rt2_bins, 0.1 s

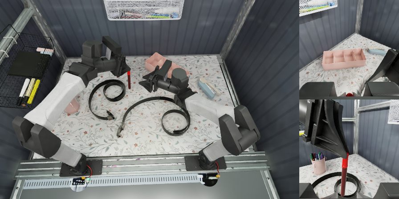R 349 -10 228, 49 87 -2, 87 -49 -1, 37. L 378 59 286, 55 -73 -40, -79 -61 3, 11. Camera -155 -23 860, 53 -2 -85, -4 -100 0

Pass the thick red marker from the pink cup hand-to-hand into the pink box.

0 128 128 128 128 128 128 125 128 128 128 128 128 128 255
